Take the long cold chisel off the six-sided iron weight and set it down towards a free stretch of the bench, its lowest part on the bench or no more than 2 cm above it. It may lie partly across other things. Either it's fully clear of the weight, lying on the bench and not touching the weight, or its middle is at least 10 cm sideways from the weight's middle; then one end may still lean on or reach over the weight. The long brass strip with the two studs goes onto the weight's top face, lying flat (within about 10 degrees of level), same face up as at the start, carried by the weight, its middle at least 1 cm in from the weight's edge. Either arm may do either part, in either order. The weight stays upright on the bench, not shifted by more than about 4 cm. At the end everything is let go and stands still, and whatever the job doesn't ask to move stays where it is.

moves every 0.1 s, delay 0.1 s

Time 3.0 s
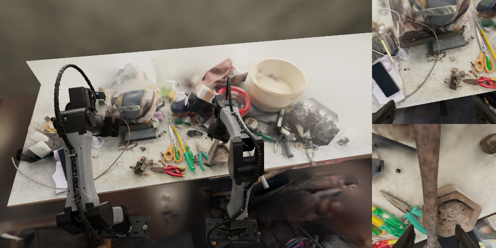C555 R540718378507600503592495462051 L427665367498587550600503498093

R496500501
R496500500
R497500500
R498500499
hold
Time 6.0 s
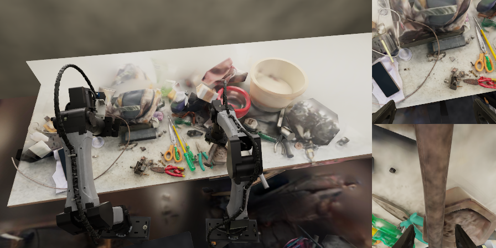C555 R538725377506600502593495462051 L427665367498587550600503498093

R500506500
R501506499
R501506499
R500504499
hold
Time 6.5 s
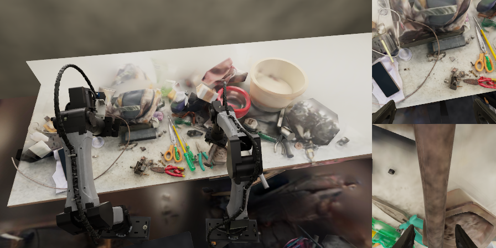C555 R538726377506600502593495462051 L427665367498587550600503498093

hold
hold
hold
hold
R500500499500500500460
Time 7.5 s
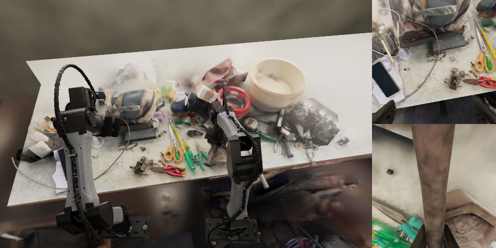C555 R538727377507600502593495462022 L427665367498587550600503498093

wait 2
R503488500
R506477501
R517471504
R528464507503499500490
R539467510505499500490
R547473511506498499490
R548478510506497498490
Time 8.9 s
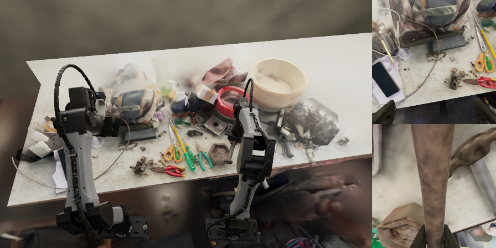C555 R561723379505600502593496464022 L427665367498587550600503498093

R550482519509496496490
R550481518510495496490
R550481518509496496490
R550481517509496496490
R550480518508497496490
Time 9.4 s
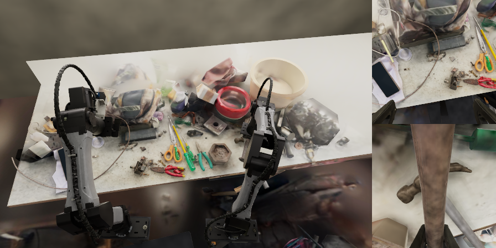C555 R577724382505600505594497466022 L427665367498587550600503498093

R549480516507497497490
R549482515506498497490
R548484513505498497490
R534483508505499498490
R526490506504498498490
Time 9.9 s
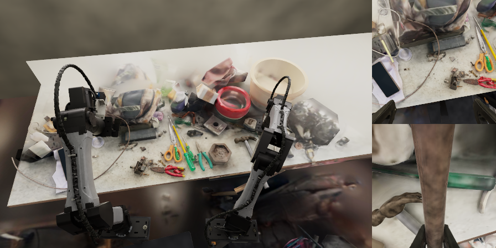C555 R597725388507599509594496467022 L427665367498587550600503498093

R521493506504498498490
R519493508505499498490
R517495509506500497490
R516493509507501497490
R515492510508501497490
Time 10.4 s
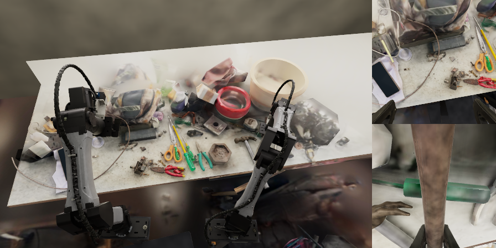C555 R601730388505600506595497469022 L427665367498587550600503498093

R512491509507501497490
R510494506506501498490
R509494506505501498490
R509494506505501498490
R509492507506501498490
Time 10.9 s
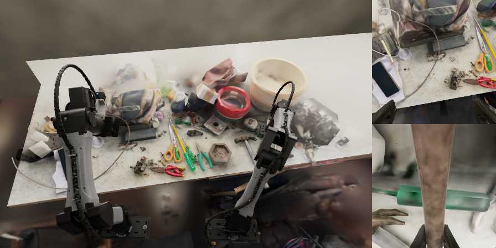C555 R602733388506600507595496469022 L427665367498587550600503498093

R509495506506501498490
R509498506506501498490
R509498506505501498490
R509498506505501498490
R509497506505501498490
R509497506505501498490
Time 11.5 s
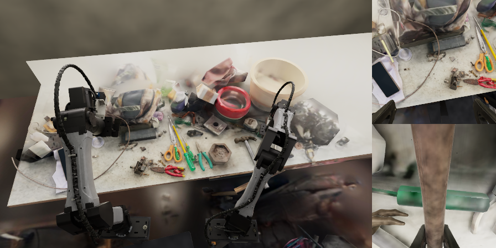C555 R602733388506599508595496470022 L427665367498587550600503498093

R509497506505501498490
R509497506505501498490
R509497506505501498490
R509497506505501498490
R509497506505501498516
R509497506505501498516
R509497506505501498514
R507495503503501499500
R504495501
R500495500
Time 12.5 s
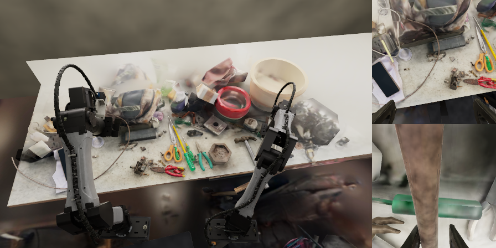C555 R604734390508599512595496469036 L427665367498587550600503498093

R499483499
R498471499
R489462498500499500500
R480459495500498500500
R466468490499493501500
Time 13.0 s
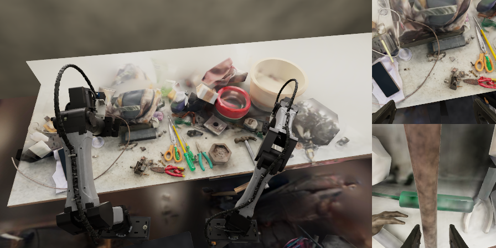C555 R605729391508599513595496469036 L427665367498587550600503498093

R456475488499490501500
R447486488499486501500
R447494489499485501500
R450497491500485500500
R454496494502485500500
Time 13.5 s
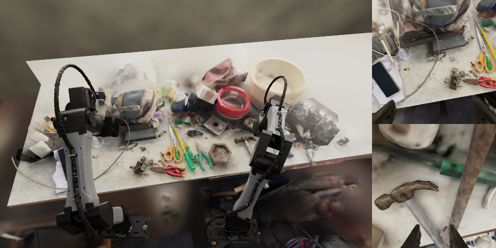C555 R589722385505599512598497482036 L427665367498587550600503498093

R455494496503485499500
R455493497504485499500
R454493496503485500500
R454494495503485500500
R454495494502485500500
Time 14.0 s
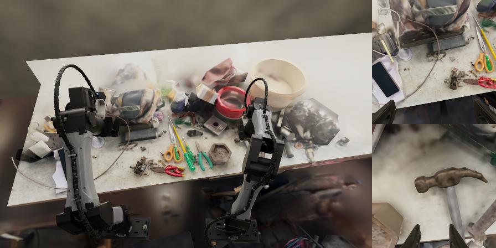C555 R572722382503599514600497501036 L427665367498587550600503498093

R454496493502485500500
R454496493502485500500
R454496492502486500500
R454496492502486500500
R454496492502486501500
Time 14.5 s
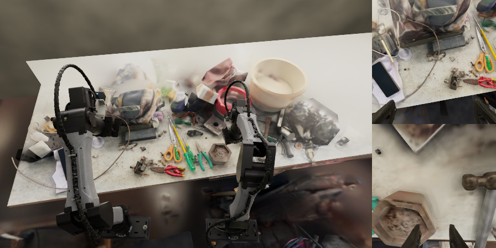C555 R554721379500599515598497521036 L427665367498587550600503498093

R455497491502486501500
R455497491502486501500
R454497490501486500500
R454497491501486500500
R454497490501486500500
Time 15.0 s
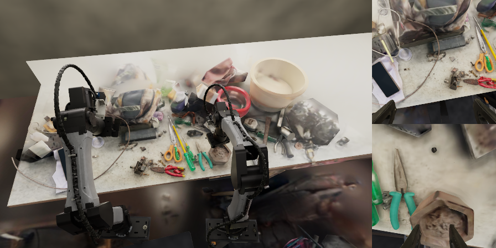C555 R537721376496599516592497539036 L427665367498587550600503498093

R456497489501487500500
R456497489501487500500
R456497489501487501500
R456498490502487501500
R456499491502488501500
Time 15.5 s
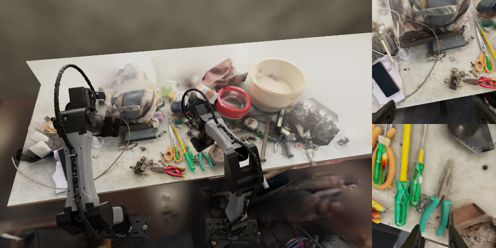C555 R519721372493599515582497557036 L427665367498587550600503498093

R455502492501488501500
R454505493501489500500
R454509495501493500500
R454513495
R456514495
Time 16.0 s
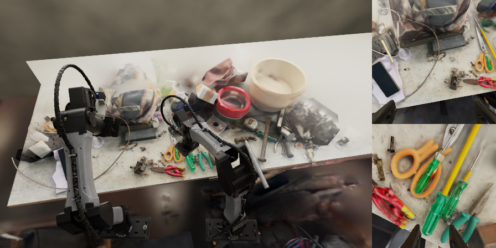C555 R502722367489598516571497570036 L427665367498587550600503498093

R458513496500503499500
R470510499501504499500
R474509500501504499500
R477509500501504499500
R476509500501504499500
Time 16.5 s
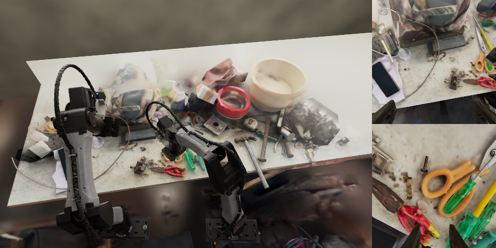C555 R489726364488598515570498571036 L427665367498587550600503498093

R481508499501503499500
R485507499500503498500
R487506501501503498500
R486506501501502498500
R487507499
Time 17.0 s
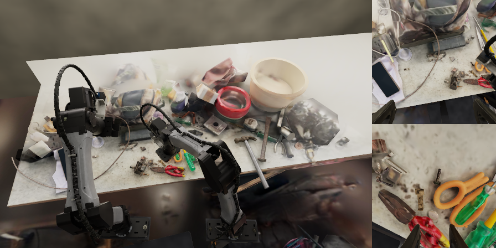C555 R482727364488598515571498570036 L427665367498587550600503498093

R491506499
R491506500
R491506500500502498500
R488507500
R490507500
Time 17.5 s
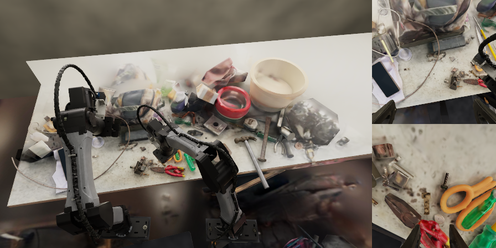C555 R480728363488598515571498570036 L427665367498587550600503498093

R493506499
R496505500
R496505500
R496505500
R496505500
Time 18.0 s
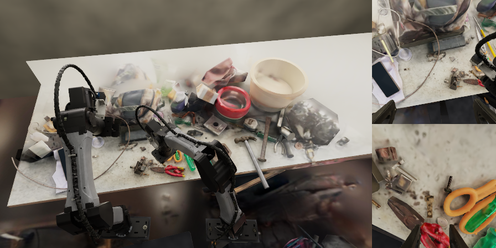C555 R478729363488598515572499570036 L427665367498587550600503498093

R497504500
R499502500
hold
hold
hold
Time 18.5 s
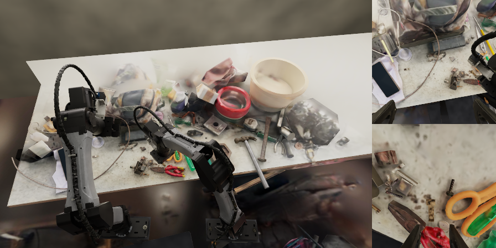C555 R477729363489598515572497569036 L427665367498587550600503498093

hold
hold
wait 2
R500503498500499499484
R500506497500499500484
R500506497500499500491
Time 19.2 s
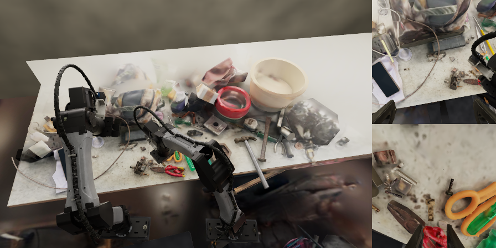C555 R477729363490598515572497569030 L427665367498587550600503498093

R500509496
R500511495
R500512495
R500512496
R500512497
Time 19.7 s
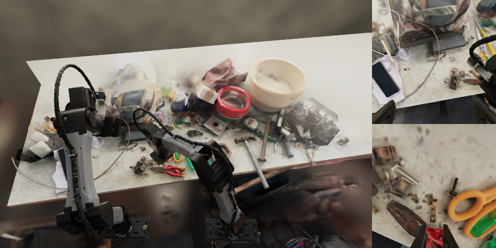C555 R477731362490598515572497570022 L427665367498587550600503498093

R500512498
R500512498
R500513499
R500513498
R501514498
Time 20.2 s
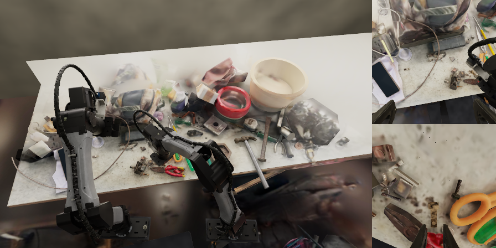C555 R477733361489598515572497570022 L427665367498587550600503498093

R500514498
R501513498
R501512498
R501511498
R501512499
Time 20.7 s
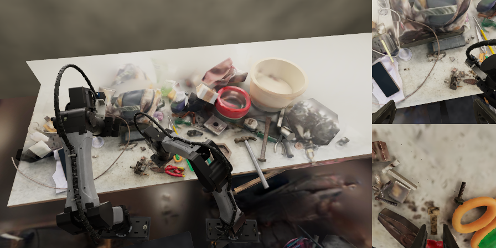C555 R477736361490598515572497570022 L427665367498587550600503498093

R501512499
R501513498
R501513498
R501511498
R501509498
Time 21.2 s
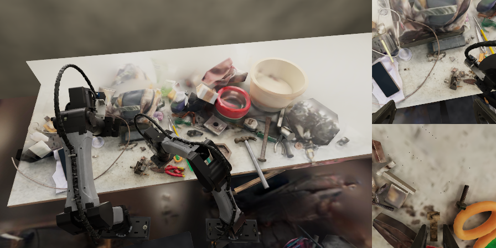C555 R477738361490598515572497570022 L427665367498587550600503498093

R500500500
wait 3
R500500500500500500479
R500500500500500500479
R500500500500500500492
R500500500500500500492
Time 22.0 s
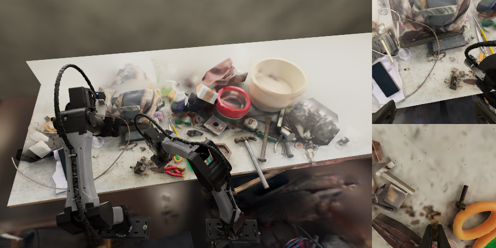C555 R477738361490598516572496570009 L427665367498587550600503498093

R500500500500500500492
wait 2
R500488500
R499476500
R505464500
R510456501
R525461500
R536464502
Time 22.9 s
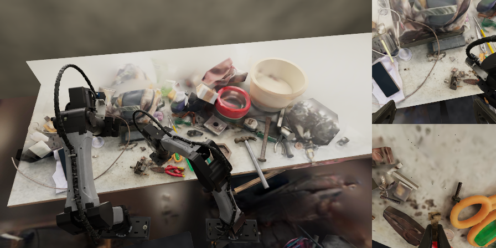C555 R477733361491598515572496570009 L427665367498587550600503498093

R546471504501501502492
R550481503
R549487501500500501492
R545488500
R543486501
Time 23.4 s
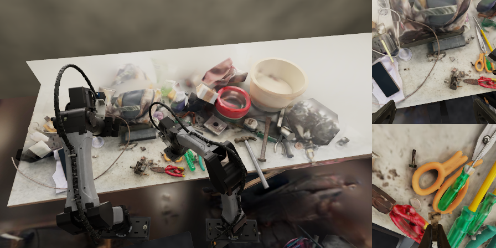C555 R494727364493599515575496566009 L427665367498587550600503498093

R542485503502498503492
R542485503502498503492
R542486502502498502492
R542487501502498502492
R542488501502497502492
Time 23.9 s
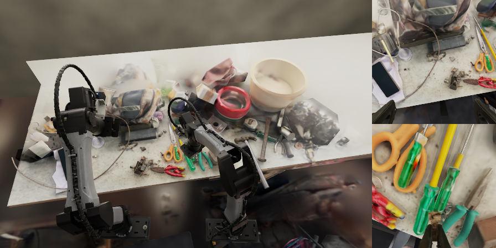C555 R512725367493599515577496564009 L427665367498587550600503498093

R542489500501497502492
R542490500501497502492
R542491498501497502492
R541492497501497502492
R527492496501496502492
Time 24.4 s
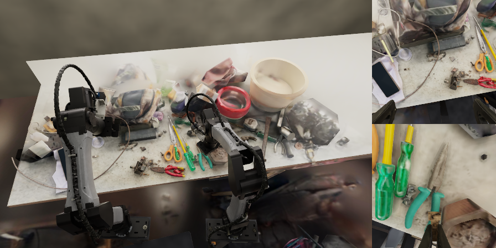C555 R528724370493599516578495562009 L427665367498587550600503498093

R523494497502496503492
R521495496502496503492
R519496496501496503492
R518498498502497502492
R512500498502496502492
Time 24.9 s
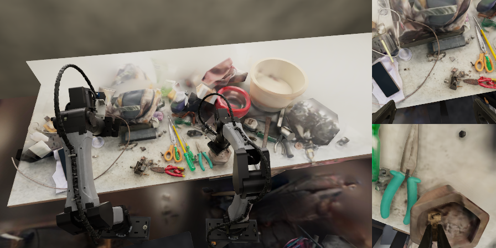C555 R540725371493599515578496562009 L427665367498587550600503498093

R509503498502497502492
R505501498502497503492
R503502499502498503492
R502503500502498503492
R502505499502498502492
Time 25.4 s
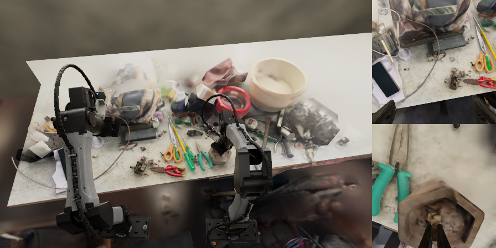C555 R543727371493599515577496563009 L427665367498587550600503498093

R502504499
R502505499
R502506499
R502506499
R501504498
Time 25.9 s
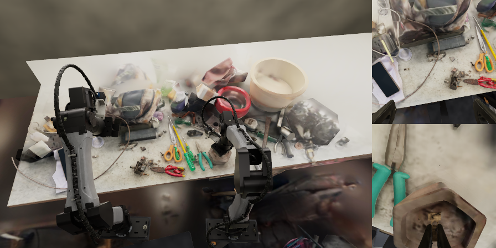C555 R543729371492598516577496564009 L427665367498587550600503498093

R501502499
R501502498
R501502497
R501502497
R501502497
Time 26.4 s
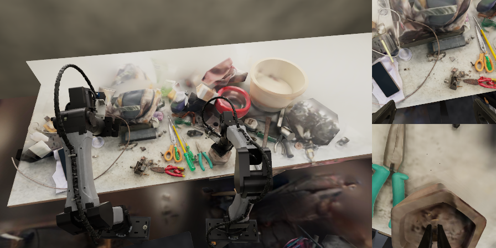C555 R543729371492598517577495564009 L427665367498587550600503498093

R501502497
R501502497
R501502497
R501502497
R501502497499500500514
R501502497499500500514
R501502497499500500512
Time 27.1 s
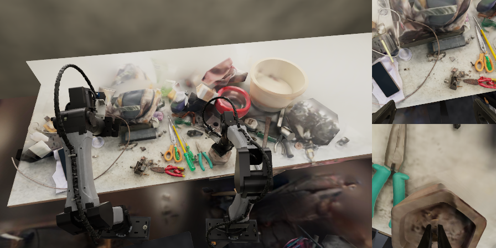C555 R544729371490598517576496565010 L427665367498587550600503498093

R502502497
R502502497
R502502498
R502493497
R502483496
R502472493
R502461492
R501453490
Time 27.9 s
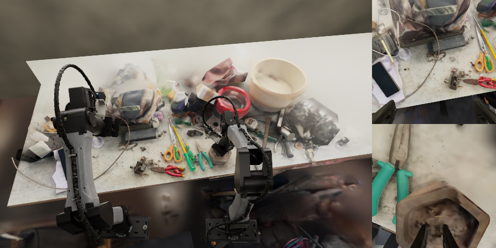C555 R543728370490598514576499565021 L427665367498587550600503498093

R501450485503501499500
R501453481
R501458478
R501469483
R501479489
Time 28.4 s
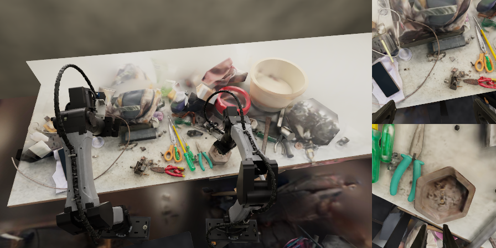C555 R543714366490598516576497565021 L427665367498587550600503498093

R501485494
R501487497
R501487499
R501487500
R501488501
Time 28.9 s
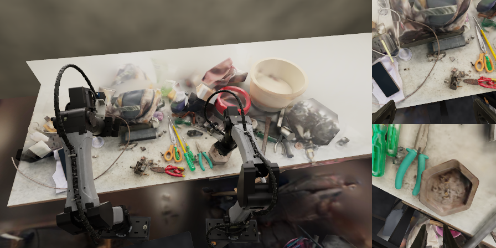C555 R544713363490598514576499565021 L427665367498587550600503498093

R501491500
R500496500
hold
hold
hold
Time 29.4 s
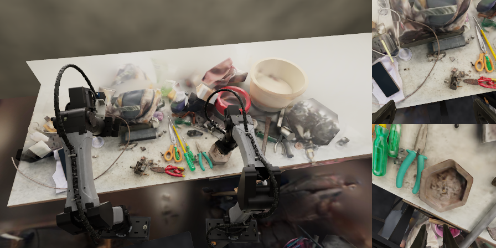C555 R544710363491598517577496564021 L427665367498587550600503498093

hold
hold
hold
hold
hold
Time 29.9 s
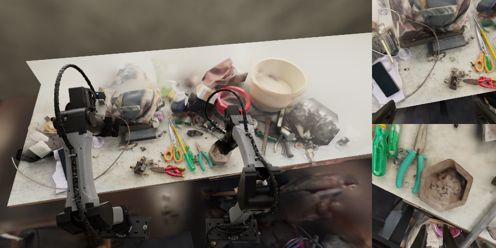C555 R544710363491598517577496564021 L427665367498587550600503498093

hold
hold
hold
hold
hold
